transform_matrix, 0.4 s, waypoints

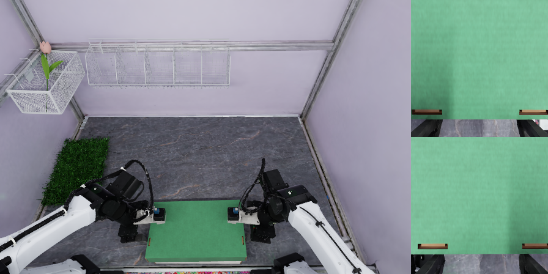R 136 -194 105, 1 42 -91, 100 -2 0, 77. L 146 135 81, -4 -41 -91, -100 2 3, 78. Camera -128 -54 864, 65 -1 -76, -1 -100 0
right matrix: 0.016 1.000 0.012 0.136 0.907 -0.020 0.421 -0.194 0.421 0.004 -0.907 0.105; gripper: 0.077
left matrix: -0.006 -0.999 -0.035 0.146 -0.912 0.020 -0.409 0.135 0.409 0.029 -0.912 0.081; gripper: 0.078

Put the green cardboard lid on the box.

right matrix: 0.020 1.000 0.004 0.138 0.889 -0.019 0.457 -0.194 0.457 -0.005 -0.889 0.094; gripper: 0.078
left matrix: -0.026 -1.000 -0.012 0.154 -0.886 0.029 -0.463 0.116 0.463 -0.001 -0.886 0.084
